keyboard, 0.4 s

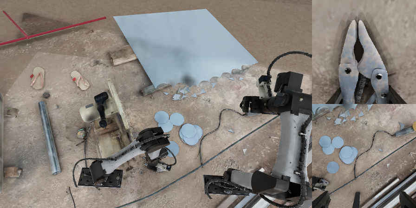R 423 607 365, 4 88 48, 100 -1 -7, 93. L 18 1206 239, 15 99 -9, -37 -3 -93, 56. Camera 1224, 1 85 52, 100 -2 0

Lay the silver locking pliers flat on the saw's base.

L> a46 r70 w2 k4 q13 l3 x40
